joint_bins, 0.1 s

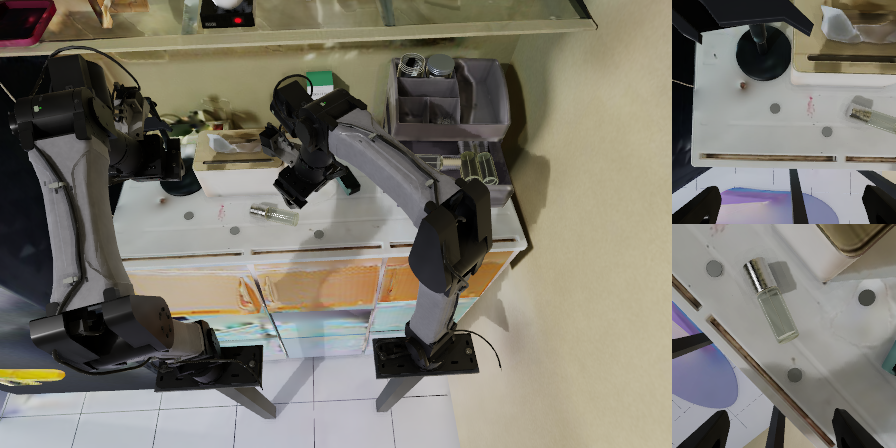R joints 37 98 98 -74 -5 -9, 284 16 153, 16 24 -96, 74 -68 -5, 69. L joints 14 77 99 -85 7 10, 273 269 250, 45 -1 -89, 3 -100 3, 92. Camera -178 -23 779, 52 -3 -85, -6 -100 0

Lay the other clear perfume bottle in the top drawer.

131 135 134 127 131 117 193 128 128 128 128 128 128 255
